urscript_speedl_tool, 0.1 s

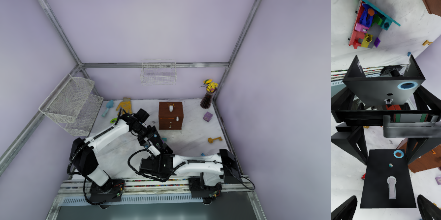R -40 712 265, -13 64 76, 75 -43 50, 95. L -76 731 340, 55 82 -13, 75 -42 50, 87. Camera 904, 0 78 63, 100 0 0

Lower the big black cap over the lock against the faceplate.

speedl(in_tool([-0.004, 0.011, 0.055, 0.04, 0.03, -0.03]), a=5) # right
rq_move(1) # right
speedl(in_tool([0.000, 0.000, 0.000, 0.00, 0.00, 0.00]), a=5) # left
rq_move(41) # left
